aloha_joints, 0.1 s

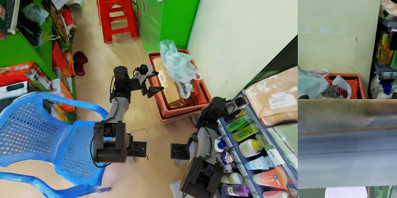R joints -21 43 11 22 48 11, 192 -372 179, 35 -93 -13, -94 -34 -7, 27. L joints 3 67 33 26 76 7, 275 22 243, 29 -96 -6, -96 -29 4, 87. Camera -162 46 881, 47 2 -88, 6 -100 1
[0.052, 1.172, 0.569, 0.447, 1.324, 0.124, 0.94, -0.360, 0.748, 0.200, 0.380, 0.845, 0.201, 0.29]

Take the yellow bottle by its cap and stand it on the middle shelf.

[0.052, 1.172, 0.569, 0.447, 1.324, 0.124, 0.96, -0.368, 0.762, 0.169, 0.346, 0.808, 0.171, 0.00]
